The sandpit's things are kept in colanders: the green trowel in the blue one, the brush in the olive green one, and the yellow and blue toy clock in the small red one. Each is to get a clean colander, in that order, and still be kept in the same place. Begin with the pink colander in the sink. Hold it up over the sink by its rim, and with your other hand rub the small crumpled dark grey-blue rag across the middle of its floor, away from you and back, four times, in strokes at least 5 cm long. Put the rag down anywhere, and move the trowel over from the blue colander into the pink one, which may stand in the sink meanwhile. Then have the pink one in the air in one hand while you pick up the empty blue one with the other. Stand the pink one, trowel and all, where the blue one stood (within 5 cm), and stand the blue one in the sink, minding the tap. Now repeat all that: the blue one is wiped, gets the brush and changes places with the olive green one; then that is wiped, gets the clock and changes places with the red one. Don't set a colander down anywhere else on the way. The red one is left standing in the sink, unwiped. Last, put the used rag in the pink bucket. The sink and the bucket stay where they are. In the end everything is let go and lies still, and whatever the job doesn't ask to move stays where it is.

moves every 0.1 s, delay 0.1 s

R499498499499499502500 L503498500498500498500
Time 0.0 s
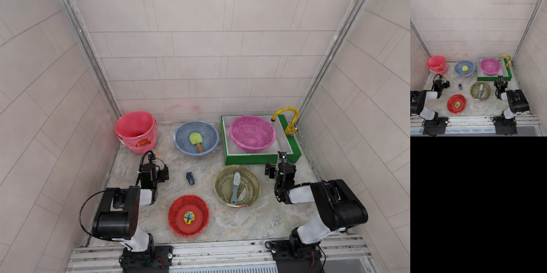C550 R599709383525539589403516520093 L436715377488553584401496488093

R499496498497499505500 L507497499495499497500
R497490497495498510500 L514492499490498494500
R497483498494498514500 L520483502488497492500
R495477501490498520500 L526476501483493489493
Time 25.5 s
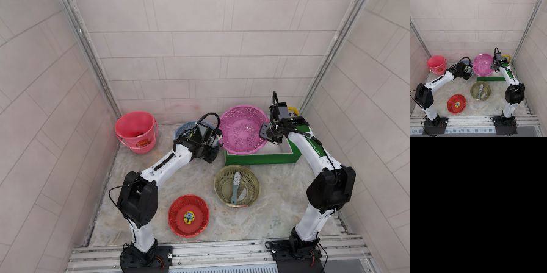C550 R573674399490586550407473526012 L509688379540581542424504565025

L465557486492503517490
L472557490492503516490
L483555497492504515490
L488557498491503514490
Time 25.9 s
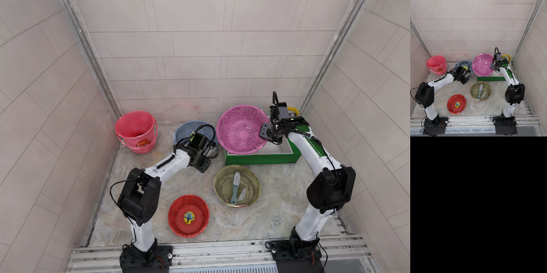C550 R573674399490586550407473526012 L500705375528590533426498567025

L492549498493503511490
L495538499496502507490
L498525500499501503490
L498520499
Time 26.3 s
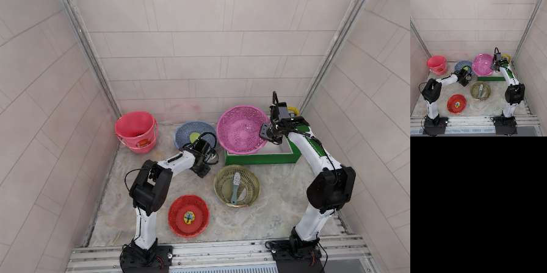C550 R573674399490586550407473526012 L498720375519595526427496569025

L496516496
L496512494
L496508494
L496507493498501502490
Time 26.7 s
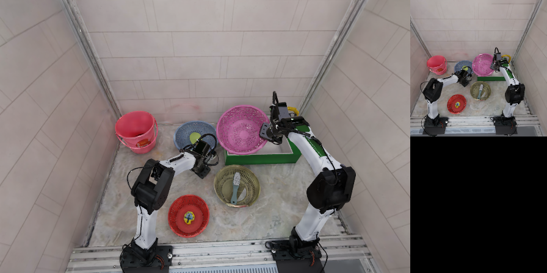C550 R573674399490586550407473526012 L498723376520594527427495568025

L495508493497501502530
L495508492497501502530
L495507493497500502525
L497505493
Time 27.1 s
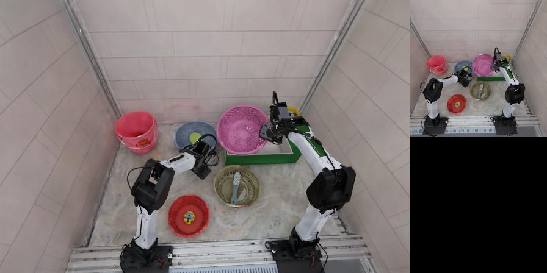C550 R573674399490586550407473526012 L498723376519594527428495569053

L498503496
L498503497
L498502497
L498501498
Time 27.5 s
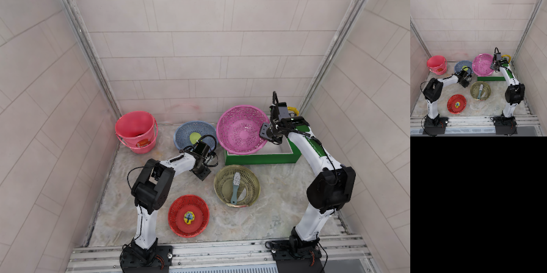C550 R573674399490586550407473526012 L497724375519595526428495569054

hold
hold
hold
hold
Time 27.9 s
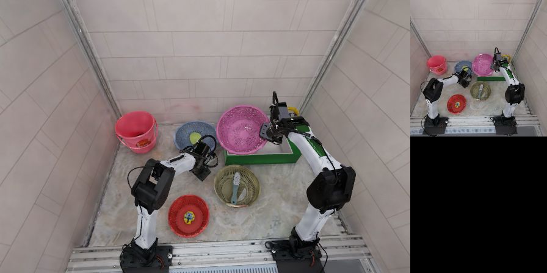C550 R573674399490586550407473526012 L497725374518595525428496569054

hold
L500495500
L500490499
L498480498
L498469498
L494454503503496498500
L493439509506491496500
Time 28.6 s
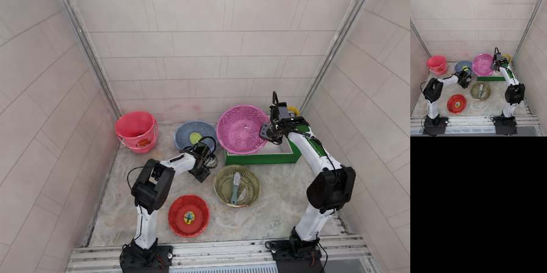C550 R573674399490586550407473526012 L495724371516597521428497569054

L487432522508482494500
L480433530508473494500
R499500496498499502490 L475442541507464494500
R497500491497499503490 L472449547506458494500
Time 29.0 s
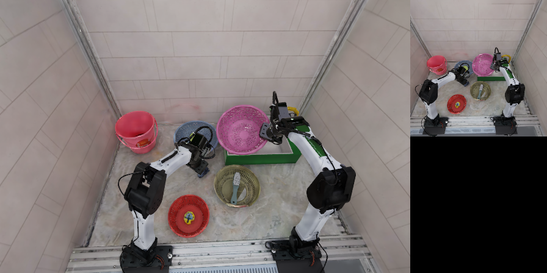C550 R573674399490586550407473526012 L492709377515595528418496557054

R494501482494498505490 L473459554505455493500
R491502473492497506490 L473473558503454493500
R486505461489495508490 L473491555501456493500
R482507451486493509490 L475498551501458493500
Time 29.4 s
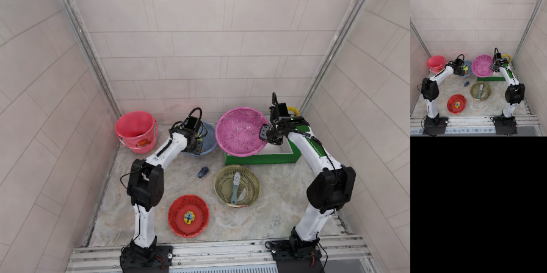C550 R572676396486588545407472526012 L485696395507591540402500518054

R477511438483489511490 L479504543502463493500
R474513432482486512490 L484505538503467493500
R474516431482484512490 L491512528503474494500
R475516434483483512490 L497516522503479496500
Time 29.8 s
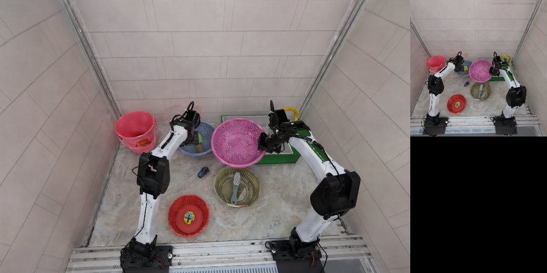C550 R566680381475592529408468522012 L480700408498591541401505484054

R478513443486484511490 L502515516503486497500
R480511449488485510490 L506509515505491498500
R484507459490488509490 L505499514506494498500
R487504466492490508490 L504492514507496498500
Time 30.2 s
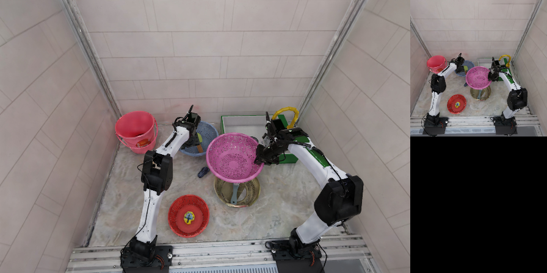C550 R560685367465593512408463514012 L479708411494592538404506471054

R492501475495493506490 L504491512506497499500
R495499480496495504490 L503492510505498499500
R497497483497496503490 L503492510505499499500
R498497485498497503490 L503492509505499499500
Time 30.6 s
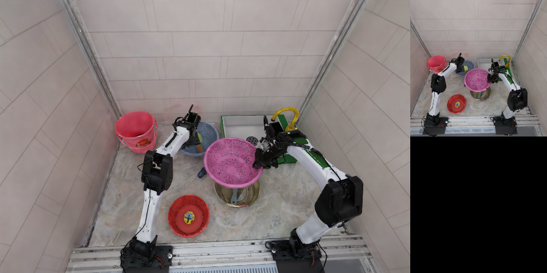C550 R558686363461592507409461511012 L479708411494592539405507470054

R499497486498498503490 L503493508504499500500
R499497486498498503490 L502495506503499500500
R499498488498498502490 L501497504
R499500492
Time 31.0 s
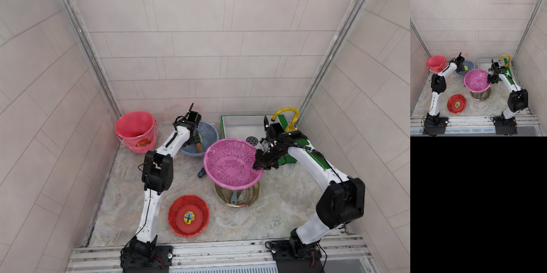C550 R558686361460591506409459510012 L480706414494590543405509469054

R500502496 L499502499
R500502498
hold
hold
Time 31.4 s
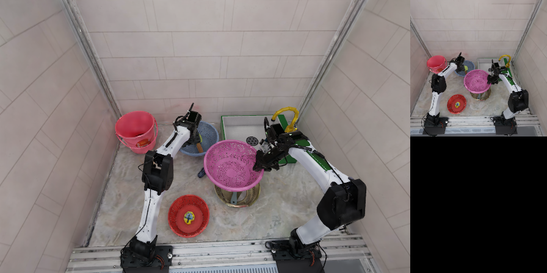C550 R558686359459591504409459509012 L480706414494590543405509469054

hold
L504503500
L508505501
L517511502
L525514502
L529520504
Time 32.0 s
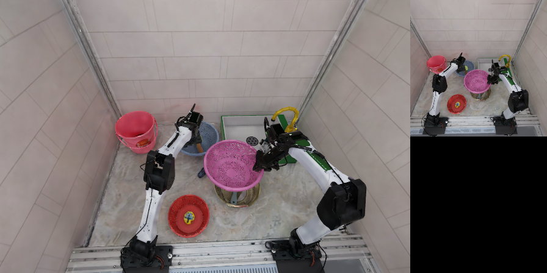C550 R558686359459591504409459509012 L482708415494590543405508469054

L530525505
L520528506
L510530507
L502523507
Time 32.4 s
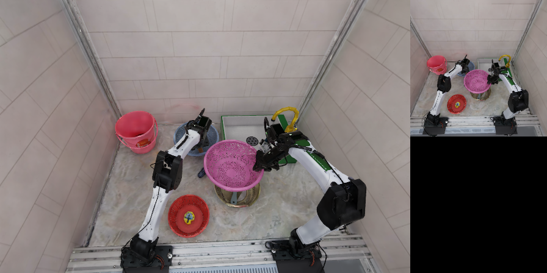C550 R558686359459591504409459509012 L492717416494591542405508470054

L501517508
L499509506
L498506503
L498505501
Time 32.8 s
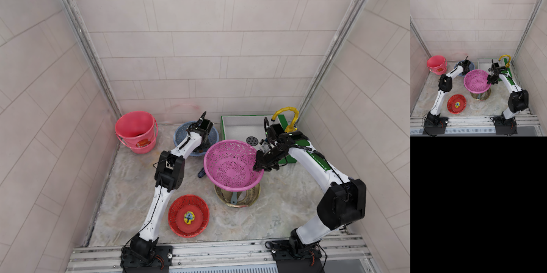C550 R558686359459591504409459509012 L493722418495590543405509470054

L497505500
L496505499
L496505498
L497505498
L497505498499500500492
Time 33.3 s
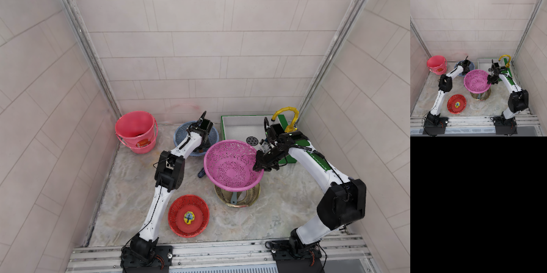C550 R558686359459591504409459509012 L493722418495590544405509470054

L497503499499500500492
L498501500499500500495
L499498501
hold
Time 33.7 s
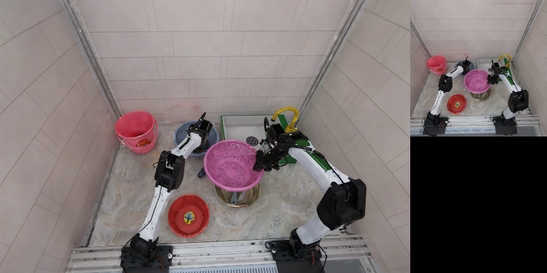C550 R558686359459591504409459509012 L492723418494590543405508470047

L501498500
L501498500500500500460
L501498500500500500460
L501498500500500500475
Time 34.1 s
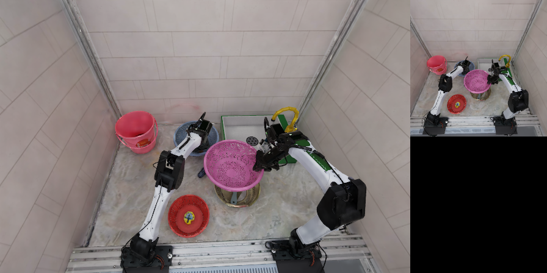C550 R558686359459591504409459509012 L492723418494590543405508469025

L501498500500500499477
L501497500500500499477
L501498500501500499477
L501498501
L501498501
L501498501
L501498501
L501498501
hold
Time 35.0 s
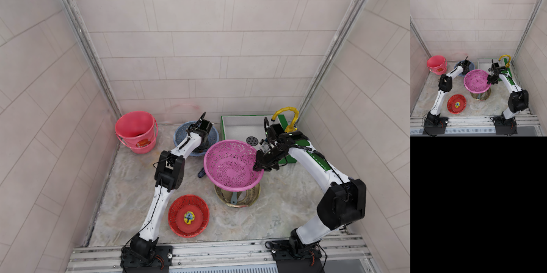C550 R558686359459591504409459509012 L492723418494590543405508469025

hold
L500498499
L500498498
L499498498
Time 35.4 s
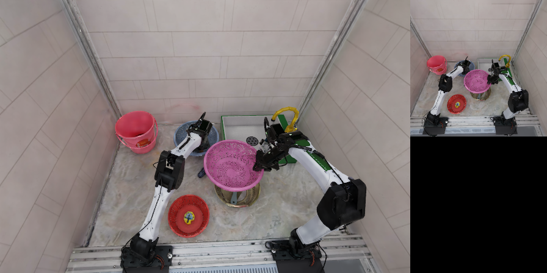C550 R558686359459591504409459509012 L493724418494590544405509469025

L499498498
L500498498
L499498498
L499498498
L500499498
L500498498
L500498498
L500499498
L499499498
hold
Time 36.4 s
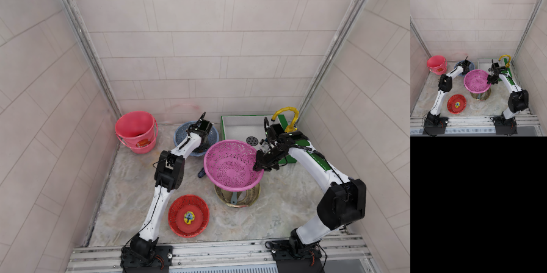C550 R558686359459591504409459509012 L493724418495590543405509469025

hold
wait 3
L500494501
L500489500
L500477499
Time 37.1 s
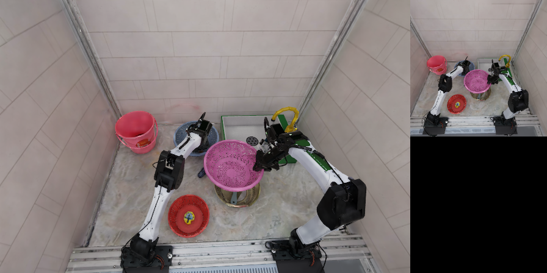C550 R558686359459591504409459509012 L492723417494590543405509469025

L501466499
L501450499503502498490
L500437499505504495490
L500425491505507494490
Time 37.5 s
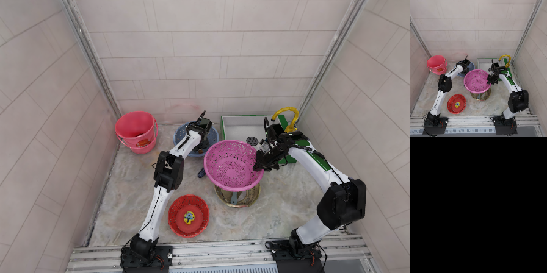C550 R558686359459591504409459509012 L492718415494592540405507470025

L500418486505511493490
L503419475504516494490
L507423466502519495490
L513431457501523497490
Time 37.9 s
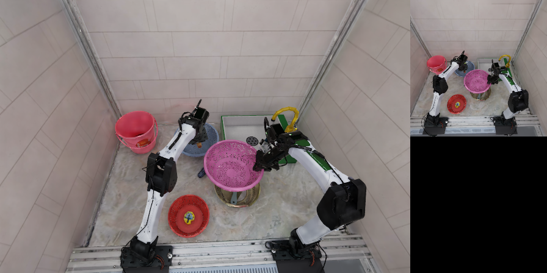C550 R558686359459591504409459509012 L491694409504590543404515478025

L517440451499525499490
L524448447499528500490
L532452444500530500490
L539460442502533501490
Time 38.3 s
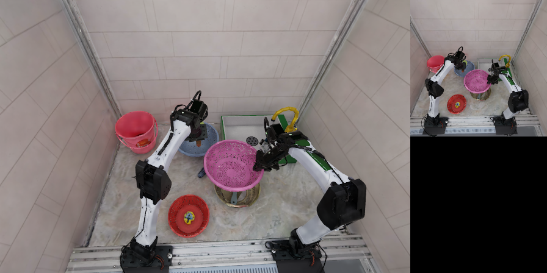C550 R558686359459591504409459509012 L494674394515591540401517498025

L543467441504533501490
L547482441505534501490
L549497442505534502490
L550514449505533502490
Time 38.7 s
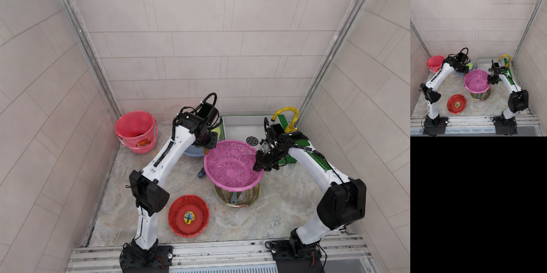C550 R558686359459591504409459509012 L507665374525591534406515529025

L552522459507531501490
L548531472507525500490
L546534482507520498490
L538537494507514496490
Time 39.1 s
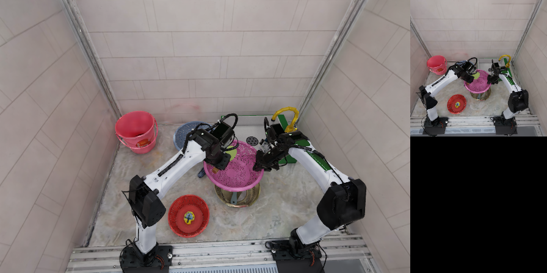C550 R558686359459591504409459509012 L519675356528593524417511555025

L532539501507510495490
L526533508508506494490
L525525512508505493490
L522517512508504493490
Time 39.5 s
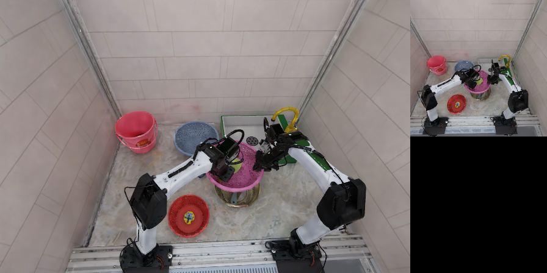C550 R558686359460592504409460509012 L524691353528593521422510562025

R498497500 L519515511506503495490
R497496499500501504490 L516509509505503496518
R498496500500501503490 L514504508504503497518
R498497499 L513503507504503497516
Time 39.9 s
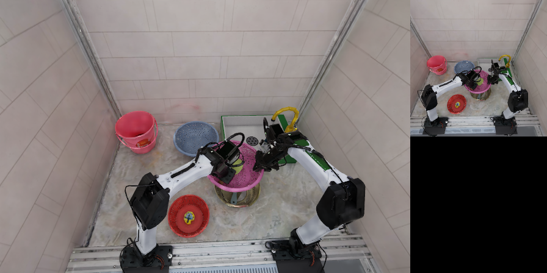C550 R558686359461592504409460510012 L526694354531592524423510563033

R498497499 L511504506503503498500
R499498499 L510504505503502498500
L510504505503502498500
L509504504502502499500
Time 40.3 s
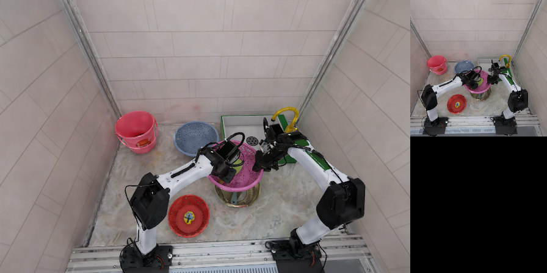C550 R557686359459591503409459510012 L527694355533591525423510563041

L507505503
L504505502
L502505502
L501502501
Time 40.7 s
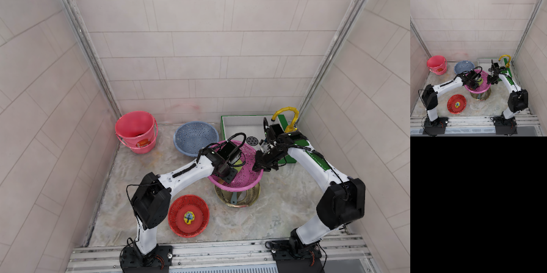C550 R557686359459591504409459510012 L529695356534590526424510565041

hold
L501498501
L501498501
L501498501
L500498501
hold
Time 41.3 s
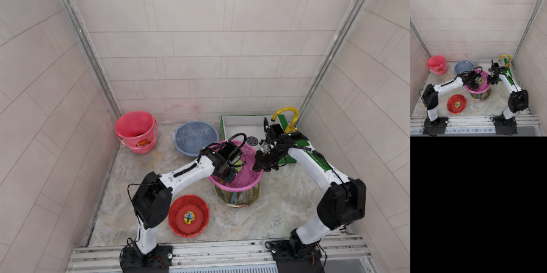C550 R557686359459591504409459510012 L529696356534591526425510565041

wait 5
L499495499
L498490499
L497480498
L495474496
L490464496499497500500
